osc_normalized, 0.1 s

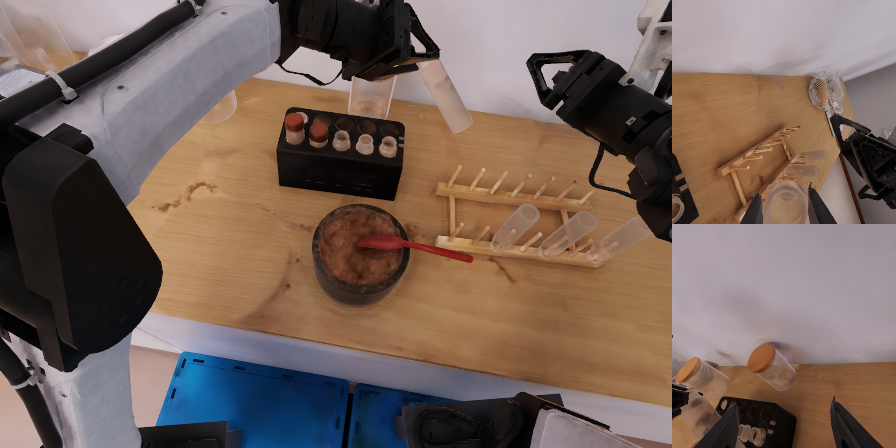R 403 -301 259, 94 24 -24, 9 -85 -52, 59. L 441 -147 253, 18 -88 -44, -40 -47 78, 27. Camera 52 0 556, 46 -7 -89, -7 -100 4

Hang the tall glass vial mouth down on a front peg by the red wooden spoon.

[-0.024, 0.018, 0.049, 0.016, -0.084, 0.041, -0.30, -0.011, 0.000, 0.013, -0.036, 0.107, 0.008, 0.57]
